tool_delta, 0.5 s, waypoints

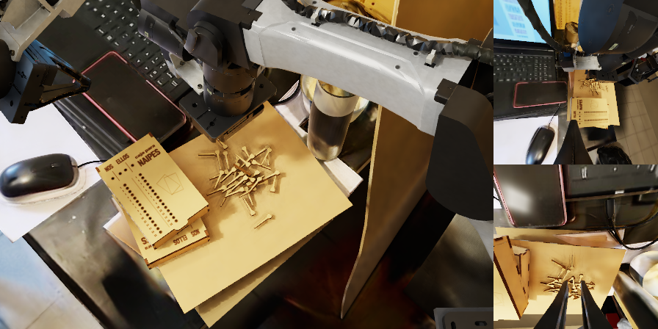R -27 650 362, -5 100 5, 74 0 67, 19. L -183 521 346, 63 72 29, 62 -25 -74, 0. Camera 748, 0 90 43, 100 0 0

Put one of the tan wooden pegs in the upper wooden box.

R500501503499499501499 L503506499502503504513
